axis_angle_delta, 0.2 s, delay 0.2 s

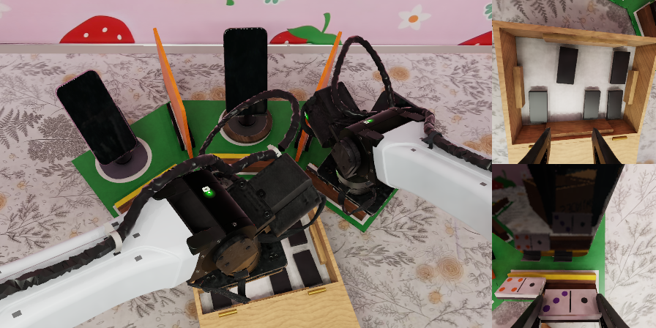R 398 -168 66, 34 -21 -92, -65 -76 -6, 53. L 248 9 132, 25 -11 -96, 26 -95 18, 41. Camera 6 7 759, 53 0 -85, 0 -100 0

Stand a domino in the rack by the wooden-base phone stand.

right position: 0.2 -0.2 -0.4; rotation: -0.57 -0.63 -0.53 2.2; gripper: 4.2
left position: -1.8 2.1 -2.4; rotation: 0.58 0.79 -0.18 11.6; gripper: 4.2
